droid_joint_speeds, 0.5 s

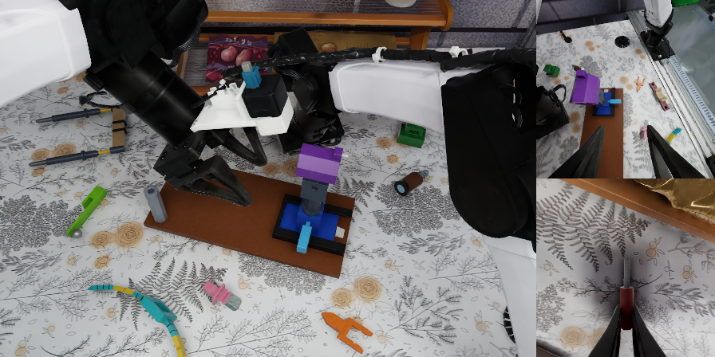R joints 30 131 101 -37 9 10, 471 -70 15, 39 4 -92, 29 -95 8, 15. L joints -31 102 94 -70 43 70, 256 18 205, -23 -66 -72, -96 29 3, 58. Camera -30 4 590, 59 -2 -81, -2 -100 1

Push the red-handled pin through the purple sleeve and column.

[-0.02, -0.12, 0.18, -0.28, 0.00, -0.02, 1.00, 0.00, 0.00, 0.00, 0.00, 0.00, 0.00, 0.39]
